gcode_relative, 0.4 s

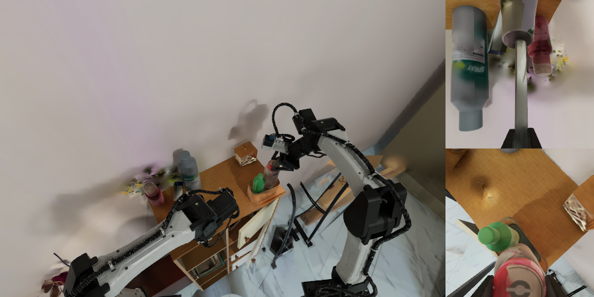R 396 -164 209, 13 55 -82, 96 -27 -3, 44. L 266 174 222, 68 46 -57, -53 85 6, 10. Camera -47 47 866, 63 -3 -78, -8 -100 -3

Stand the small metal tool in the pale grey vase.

T1 G91 G1 X0.7 Y-1.2 Z-40.0 A0.0 B-0.1 C0.2 S0.0
T2 G91 G1 X2.7 Y3.9 Z-43.6 A-0.1 B0.0 C-0.1 S0.0
